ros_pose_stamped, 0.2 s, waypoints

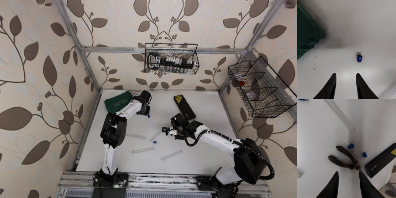R 287 -106 97, 42 7 -91, 91 -5 41, 36. L 438 132 84, 32 -3 -95, -14 -99 -1, 37. Camera -98 69 918, 63 3 -78, 2 -100 -1
right_pose: {position: {x: 0.2870, y: -0.1055, z: 0.0974}, orientation: {x: 0.702, y: 0.679, z: 0.180, w: 0.122}}
right_gripper: {position: 0.0361}
left_pose: {position: {x: 0.4385, y: 0.1315, z: 0.0835}, orientation: {x: 0.984, y: -0.071, z: 0.162, w: 0.004}}
left_gripper: {position: 0.0365}

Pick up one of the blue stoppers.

right_pose: {position: {x: 0.2714, y: -0.0900, z: 0.0920}, orientation: {x: 0.630, y: 0.760, z: 0.101, w: 0.123}}
right_gripper: {position: 0.0358}
left_pose: {position: {x: 0.4317, y: 0.1153, z: 0.0731}, orientation: {x: 0.994, y: -0.077, z: 0.080, w: -0.001}}
left_gripper: {position: 0.0363}
